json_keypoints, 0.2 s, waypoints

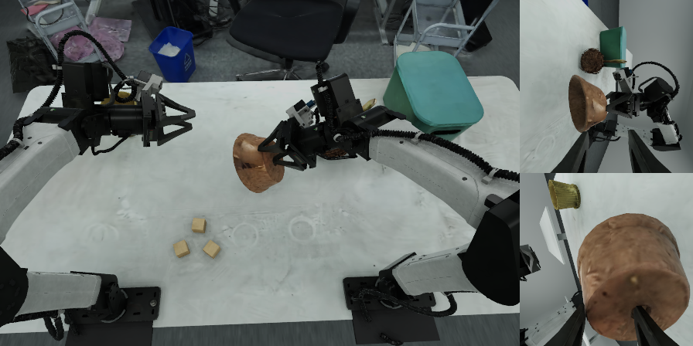R 280 -49 173, 12 78 -61, -14 -60 -79, 49. L 326 120 240, 22 -92 -32, 0 -33 94, 40. Camera -59 -8 728, 46 -3 -89, -4 -100 1
{"right": {"points": [265.3, -143.0, 246.4, 284.9, -28.7, 200.1, 274.9, -69.9, 145.7]}, "left": {"points": [299.4, 230.4, 279.2, 325.7, 110.0, 268.3, 325.4, 129.8, 212.2]}}

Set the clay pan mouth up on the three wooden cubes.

{"right": {"points": [291.7, -153.3, 227.9, 309.0, -35.2, 209.8, 307.8, -42.0, 184.0]}, "left": {"points": [311.3, 208.2, 261.3, 332.4, 86.8, 271.8, 332.2, 96.4, 212.7]}}
